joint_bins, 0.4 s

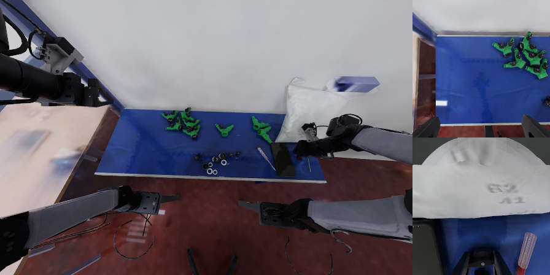R joints -27 95 49 -34 -4 -26, 273 -426 14, 18 0 -98, -1 -100 0, 28. L joints 13 76 98 -84 7 10, 273 358 313, 46 1 -89, 3 -100 1, 92. Camera 49 4 562, 44 5 -90, 8 -100 -2

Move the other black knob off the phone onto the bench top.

128 128 127 128 127 128 117 128 128 128 128 128 128 255
